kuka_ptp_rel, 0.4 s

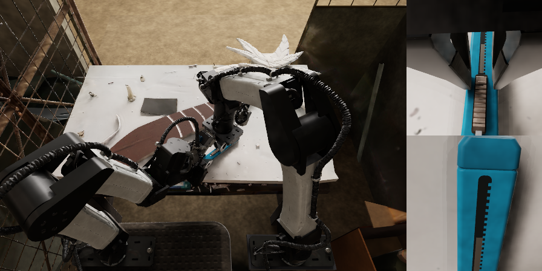R joints 27 113 78 -61 -6 72, 289 -52 28, -13 4 -99, -70 -71 7, 16. L joints -41 86 15 37 3 2, 249 -10 21, 58 -59 -56, -70 -71 1, 24. Camera -117 -8 705, 55 1 -84, 0 -100 -1

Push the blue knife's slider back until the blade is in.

R: PTP_REL {A1 0.17, A2 0.09, A3 -0.07, A4 0.13, A5 0.19, A6 0.02}
R: GRIP(15.3)
L: PTP_REL {A1 0.01, A2 0.17, A3 -0.06, A4 0.25, A5 0.01, A6 0.00}
L: GRIP(0.0)
